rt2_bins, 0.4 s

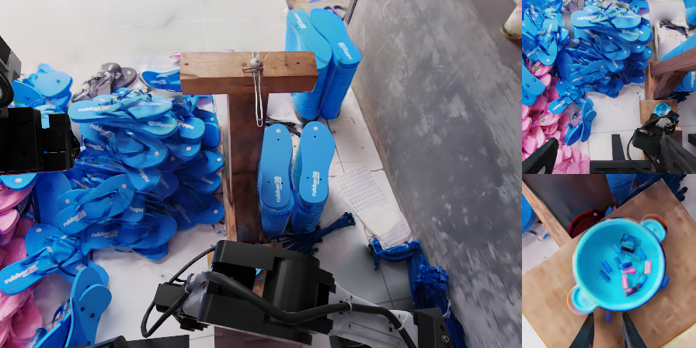R 169 48 116, 41 -29 -87, -56 -83 2, 23. L 271 285 579, 45 0 -89, 1 -100 1, 92. Camera 23 41 951, 46 -9 -88, -10 -99 5

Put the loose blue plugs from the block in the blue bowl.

0 128 128 128 127 128 128 204 128 128 128 128 128 128 0
